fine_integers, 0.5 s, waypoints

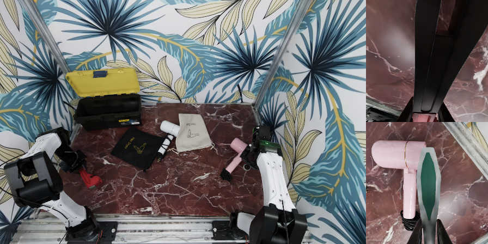R 252 -385 147, 28 -19 -94, -65 -76 -4, 15. L 244 405 63, -11 -12 -99, 77 -64 -1, 27. Camera -111 -58 886, 62 -2 -78, -1 -100 2
25172,-38463,14661,28270,-10504,5094,1527,24419,40536,6283,27739,13096,-2414,2741

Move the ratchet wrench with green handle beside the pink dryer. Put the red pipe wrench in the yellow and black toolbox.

25276,-38561,14596,28349,-10362,5128,0,23956,40357,7398,27907,12987,-2195,0
